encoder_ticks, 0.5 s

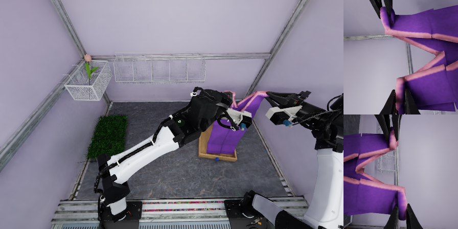R joints -29 65 89 -37 -65 -97, 296 -294 470, 80 59 -9, 14 -3 99, 12. L joints -61 105 115 -12 -16 92, 315 -162 453, 70 -71 -5, -1 7 -100, 11. Camera -51 57 790, 64 -1 -77, -2 -100 0
1722,2788,3059,1621,1310,944,12,1353,3246,3355,1907,1867,3100,11

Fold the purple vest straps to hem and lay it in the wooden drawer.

1779,2839,2948,1775,1383,952,0,1425,3301,3302,2041,1968,3090,0
